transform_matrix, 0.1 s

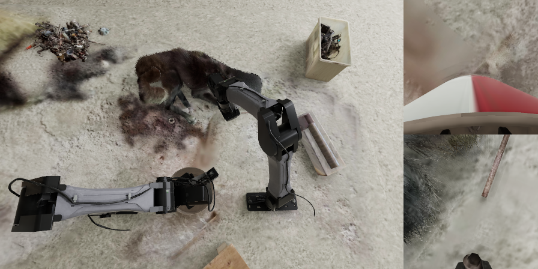R 382 -171 20, 11 -30 -95, -92 -39 2, 14. L 56 -13 86, 23 -36 -90, -84 -53 0, 40. Camera -8 1 818, 34 -4 -94, -2 -100 4
right matrix: 0.375 -0.921 0.110 0.382 -0.872 -0.390 -0.296 -0.171 0.315 0.015 -0.949 0.020; gripper: 0.014
left matrix: 0.483 -0.845 0.230 0.056 -0.763 -0.535 -0.363 -0.013 0.430 0.000 -0.903 0.086; gripper: 0.040

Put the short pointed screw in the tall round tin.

right matrix: 0.361 -0.924 0.126 0.386 -0.884 -0.382 -0.270 -0.168 0.298 -0.014 -0.954 0.048; gripper: 0.010
left gripper: 0.041
